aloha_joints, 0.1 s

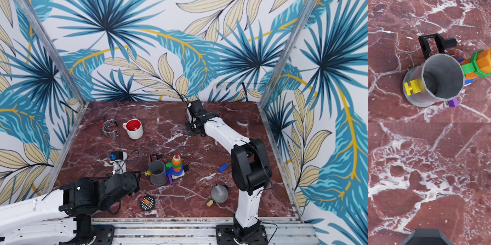R joints 24 109 86 -36 4 7, 444 -121 127, 49 14 -86, 28 -96 0, 42. L joints -69 54 46 -45 -35 -66, 177 107 202, 70 -27 -66, -1 -93 38, 23. Camera -109 -65 883, 62 -1 -78, 0 -100 1
[-1.213, 0.938, 0.809, -0.785, -0.611, -1.160, 0.25, 0.419, 1.901, 1.503, -0.632, 0.076, 0.114, 0.44]

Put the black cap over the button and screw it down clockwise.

[-1.416, 1.171, 0.692, -0.332, -0.949, -1.490, 0.25, 0.507, 1.755, 1.536, -0.841, -0.040, -0.089, 0.29]
